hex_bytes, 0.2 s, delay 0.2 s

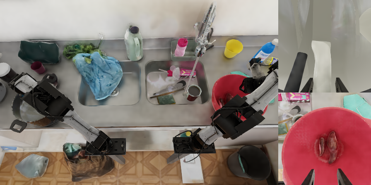R 483 674 374, -1 93 36, 100 1 -1, 37. L -503 837 366, 3 100 0, 10 0 99, 37. Camera 1037, -1 89 47, 100 2 0

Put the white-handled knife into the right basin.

8008008008008008009D17F58027F68067F1800DD1
